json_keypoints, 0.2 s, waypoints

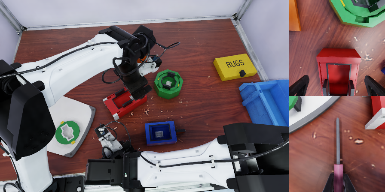R 113 103 17, 51 29 -81, 49 -87 0, 13. L 314 17 83, 8 -8 -99, -87 -50 -3, 94. Camera 10 11 617, 44 -5 -90, -9 -100 0
{"right": {"points": [52.1, 68.6, 114.9, 104.7, 117.8, 17.4, 121.1, 88.9, 17.4]}, "left": {"points": [304.2, 26.9, 202.7, 264.2, -11.3, 81.8, 363.3, 45.8, 85.1]}}

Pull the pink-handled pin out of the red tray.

{"right": {"points": [55.1, 67.8, 114.8, 103.7, 123.0, 16.9, 128.1, 79.8, 17.2]}, "left": {"points": [304.3, 26.8, 202.8, 263.6, -11.5, 81.9, 363.9, 46.0, 85.3]}}
